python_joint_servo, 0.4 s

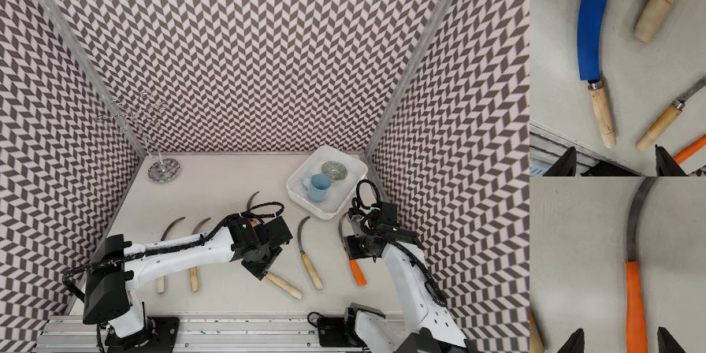R joints -14 63 42 -52 -7 -22, 221 -341 106, 30 4 -95, 16 -99 1, 50. L joints -65 106 85 -55 0 -116, 169 -59 119, 9 -22 -97, 77 -61 21, 57. Camera -42 -58 798, 63 1 -78, 0 -100 -1
right.servo_j([-0.248, 1.093, 0.738, -0.908, -0.122, -0.389])
right.gripper.move(0.050)
left.servo_j([-1.137, 1.852, 1.492, -0.966, 0.000, -2.026])
left.gripper.move(0.057)

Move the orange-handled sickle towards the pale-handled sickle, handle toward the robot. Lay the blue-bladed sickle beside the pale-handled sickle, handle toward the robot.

right.servo_j([-0.330, 1.132, 0.780, -0.900, -0.174, -0.484])
right.gripper.move(0.051)
left.servo_j([-1.140, 1.859, 1.490, -0.981, -0.015, -2.038])
